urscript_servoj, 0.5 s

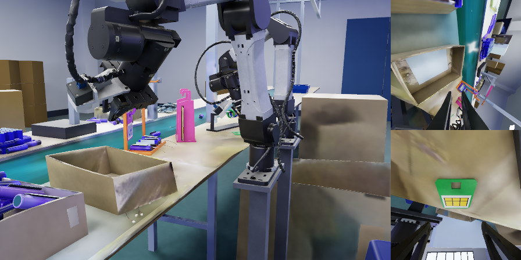R joints -14 91 56 -70 14 -43, 181 -308 63, -31 -17 -94, 51 -86 -1, 86. L joints 71 106 92 -74 46 -8, 230 513 180, 68 -21 -70, 69 -12 71, 19. Camera -165 1025 258, 39 -90 -18, -92 -39 0
servoj([-0.2462, 1.5855, 0.9746, -1.2244, 0.2424, -0.7477]) # right
rq_move(19) # right
servoj([1.2305, 1.8472, 1.5994, -1.2850, 0.7945, -0.1386]) # left
rq_move(204) # left

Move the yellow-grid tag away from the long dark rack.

servoj([-0.2516, 1.6490, 0.8510, -1.0161, 0.2442, -0.7532]) # right
rq_move(17) # right
rq_move(201) # left
